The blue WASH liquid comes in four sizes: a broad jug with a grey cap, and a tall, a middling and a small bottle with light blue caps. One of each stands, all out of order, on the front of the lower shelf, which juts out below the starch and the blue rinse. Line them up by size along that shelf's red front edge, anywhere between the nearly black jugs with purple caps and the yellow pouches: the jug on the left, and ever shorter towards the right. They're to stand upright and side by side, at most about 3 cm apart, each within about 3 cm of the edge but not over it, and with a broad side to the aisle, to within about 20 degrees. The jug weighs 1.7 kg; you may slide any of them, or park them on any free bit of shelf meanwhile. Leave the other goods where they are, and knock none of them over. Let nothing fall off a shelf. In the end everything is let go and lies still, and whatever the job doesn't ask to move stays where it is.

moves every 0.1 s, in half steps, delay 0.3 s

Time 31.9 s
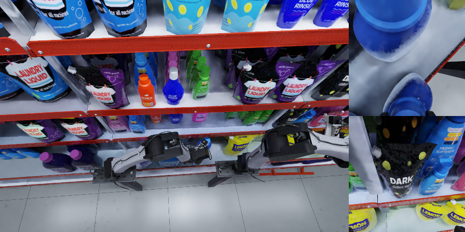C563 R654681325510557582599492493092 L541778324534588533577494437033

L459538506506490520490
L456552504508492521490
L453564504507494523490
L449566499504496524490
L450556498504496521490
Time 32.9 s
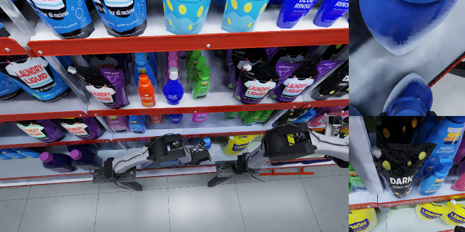C563 R654681325510557582599492493092 L539784324529589535581497441058

L453538497503498518500
L464514494504498512495
L477482491504498505495
L478464482511498497500
L474452477516500493500
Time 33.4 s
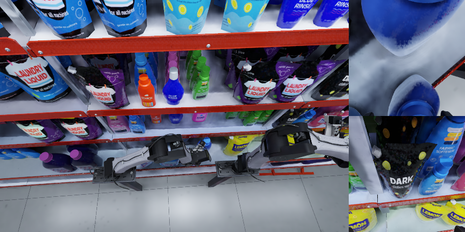C563 R654681325510557582599492493092 L537786324526589536581500442057

L484444481526498481500
L501440487533498469500
L516446496538496460500
L525450501541496455500
L532450505543494451500
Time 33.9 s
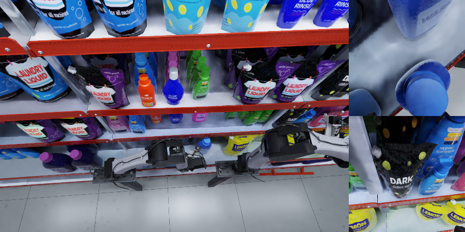C563 R654681325510557582599492493092 L528786318525586544580507440055

L521462504542494453500
L506478506531494468500
L497482505531494472500
L500476507533494469500
L502476504528496473500
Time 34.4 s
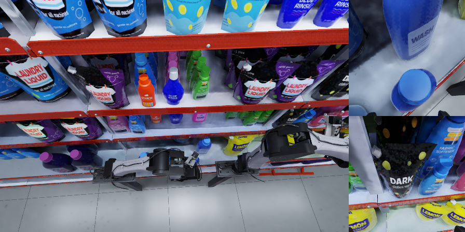C563 R654681325510557582599492493092 L530783315542567561580504441055

L494480499532498475500
L494476499533496473500
L496476502528496477500
L500476504519498484500
L508468510511498486500
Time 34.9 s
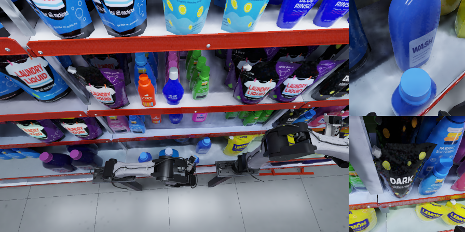C563 R654681325510557582599492493092 L529783314549550572581503442055

L511472509507498488500
L505480508505498491500
L503484507503498495500
L501488505
L498492503
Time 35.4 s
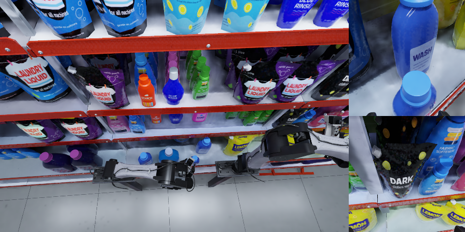C563 R654681325510557582599492493092 L529781314551542575582503443055

L498494503
L499496502
hold
L503496499
L503496499
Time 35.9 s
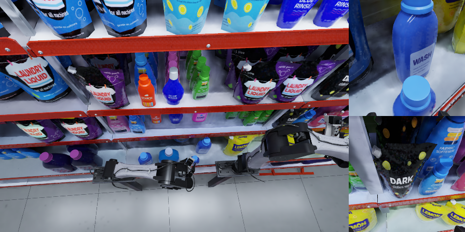C563 R654681325510557582599492493092 L529780315552540576582503443055

L503496499
L503496499
L504496498
L504496498
L505496499
L515502507502504497505
L525508513503508495505
L539518521504514493500
L543532529503518495500
L524540522503516499500
L518538516502516504500
L522532511502516501500
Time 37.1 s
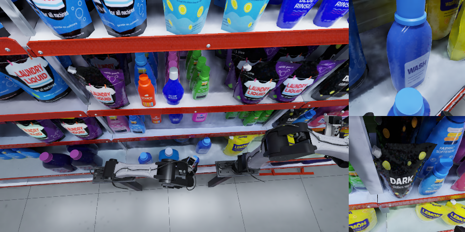C563 R654681325510557582599492493092 L535779317555536575580500441059

L524530510500514500500
L518532513500510500500
L508530507499508502500
L502528501498508503500
L497528498496508502500
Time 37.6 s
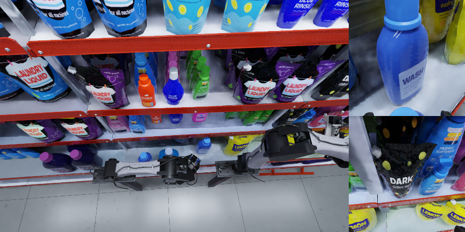C563 R654681325510557582599492493092 L538782321559534573578502437059

L497526498496506502500
L496526500496506502500
L496526500
L496522500499504502460
L498516499499502502460
